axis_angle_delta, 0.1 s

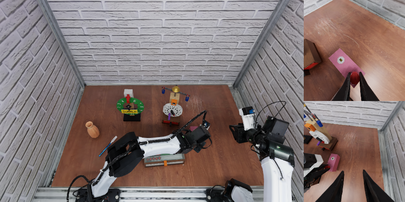R 258 -337 241, 77 15 -63, 19 -98 0, 43. L 263 -190 103, 49 -48 -73, -70 -71 -1, 19. Camera -108 50 896, 62 0 -79, 0 -100 0

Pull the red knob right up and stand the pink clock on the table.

right position: 0.0 0.1 0.0; rotation: -0.40 -0.80 0.45 0.7; gripper: 4.2
left position: -0.1 0.0 -0.3; rotation: 0.35 0.75 -0.56 0.2; gripper: 0.0
